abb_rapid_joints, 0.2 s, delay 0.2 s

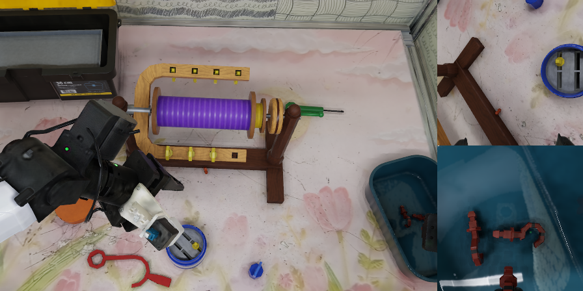R joints -50 70 38 -40 -14 -39, 192 -462 61, 36 -8 -93, -15 -99 2, 5. L joints -40 77 68 -52 24 95, 209 45 193, 5 -61 -79, -62 60 -50, 56. Camera -3 -11 843, 43 -4 -90, -1 -100 4
T_ROB_R: MoveAbsJ [-49.6,69.9,38.5,-40.3,-13.8,-38.7], vmax, fine, tool0;
T_ROB_R: g_MoveTo 4.7;
T_ROB_L: MoveAbsJ [-40.0,77.3,67.6,-51.6,24.3,95.2], vmax, fine, tool0;
T_ROB_L: g_MoveTo 55.8;

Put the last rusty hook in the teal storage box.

T_ROB_R: MoveAbsJ [-50.1,69.6,37.3,-39.3,-16.6,-39.4], vmax, fine, tool0;
T_ROB_R: g_MoveTo 0.0;
T_ROB_L: MoveAbsJ [-50.2,92.2,78.1,-64.0,15.7,84.8], vmax, fine, tool0;
T_ROB_L: g_MoveTo 56.2;
